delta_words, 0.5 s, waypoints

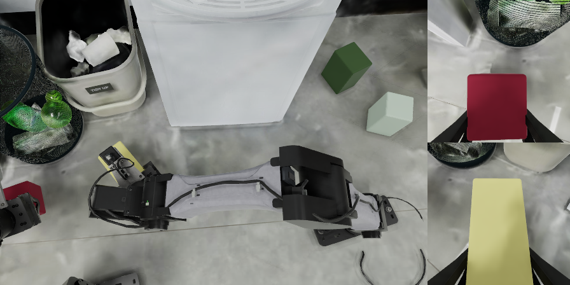R -187 686 161, -39 79 47, 76 -2 65, 65. L -424 659 92, -18 89 41, 93 1 38, 59. Camera 745, 0 94 35, 100 0 0

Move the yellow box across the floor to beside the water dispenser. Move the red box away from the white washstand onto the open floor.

R right 195 up 20 away 10 tipnear 11 ccw 19 tipright 3 close 41 L right 193 up 5 away 14 tipnear 2 ccw 4 tipleft 1 close 40
